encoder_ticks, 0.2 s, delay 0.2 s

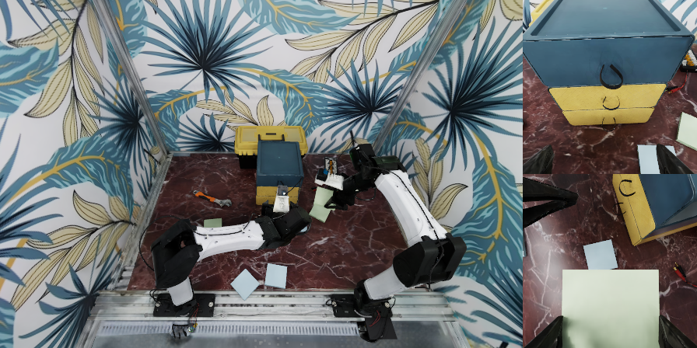R joints 7 88 91 -77 -24 -63, 304 -197 227, 17 43 -88, 95 -31 4, 74. L joints -65 97 68 -16 -54 -39, 300 -21 186, 90 -5 -43, -6 -100 -1, 82. Camera -131 63 877, 64 -2 -77, 0 -100 2
2129,3050,3081,1169,1779,1335,74,1305,3151,2824,1861,1436,1608,82

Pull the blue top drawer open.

2056,3121,3233,1002,1747,1201,56,1300,3178,2849,1866,1401,1596,82
